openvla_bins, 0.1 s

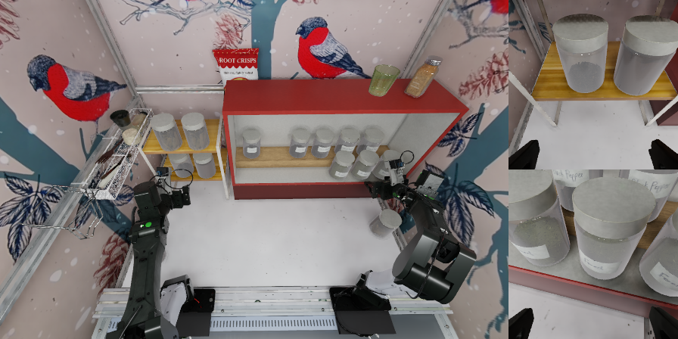R 495 46 836, -22 -33 92, 97 -20 16, 91. L -291 66 764, -1 -40 92, 100 -1 1, 92. Camera 883, 0 -65 -76

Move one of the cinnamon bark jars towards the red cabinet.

129 134 126 117 126 119 255 128 128 128 128 128 128 255
